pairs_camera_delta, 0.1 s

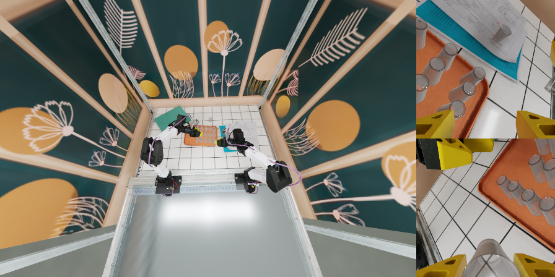R 70 21 884, -84 -6 54, 53 -24 81, 32. L -63 -47 934, 88 16 45, 36 42 -84, 44. Camera 946, -2 -49 -87

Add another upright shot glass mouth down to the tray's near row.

R: position x=-4 y=-14 z=-28 rotation rx=-1.8 ry=-12.6 rz=+6.0 grip=-13 | L: position x=+4 y=-12 z=-49 rotation rx=+0.1 ry=+11.6 rz=-11.1 grip=+1
